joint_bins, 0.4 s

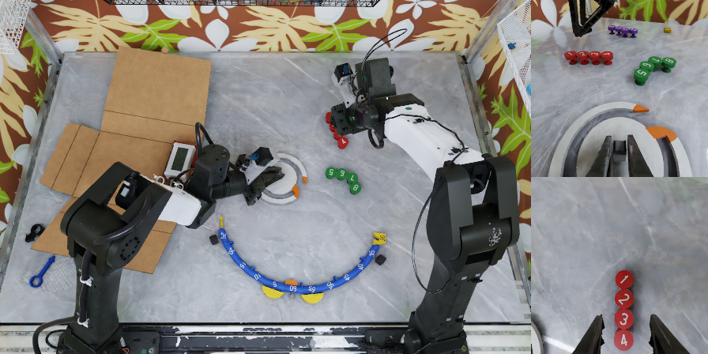R joints 11 117 87 -27 -5 -8, 501 -189 79, 50 20 -84, 36 -93 0, 43. L joints -31 125 52 49 34 15, 373 -36 38, 35 -88 -33, -93 -37 -1, 11. Camera -4 -2 854, 41 -1 -91, -1 -100 0

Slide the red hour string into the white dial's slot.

129 137 141 125 129 130 121 128 128 128 128 128 128 0
